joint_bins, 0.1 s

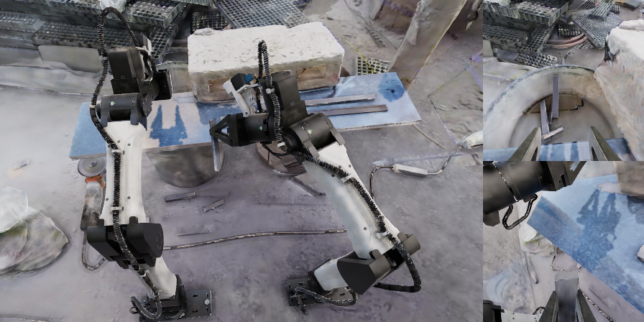R joints 24 84 102 -52 -37 23, 305 39 413, 36 82 -44, 53 -57 -63, 16. L joints -2 102 121 -48 4 -2, 501 185 407, 87 -9 -48, -7 -100 6, 45. Camera -96 10 920, 53 -3 -85, -10 -99 -2

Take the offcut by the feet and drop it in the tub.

128 128 128 128 128 128 0 127 116 123 115 134 126 124
